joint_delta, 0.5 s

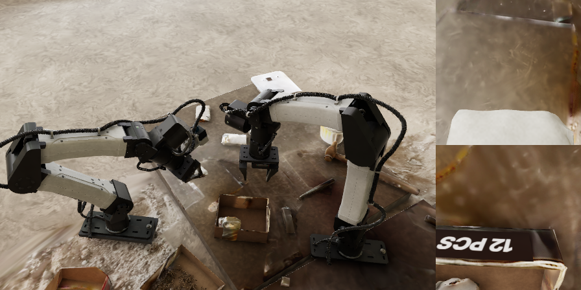R joints 60 97 78 -73 -5 57, 135 -59 120, -8 1 -100, 6 -100 -2, 57. L joints -58 49 33 -37 -8 -14, 149 127 115, 44 -42 -79, -67 -74 3, 56. Camera -579 -34 919, 72 9 -69, 12 -99 0

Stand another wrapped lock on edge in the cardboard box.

R313498502661626202500 L373864895166472066474
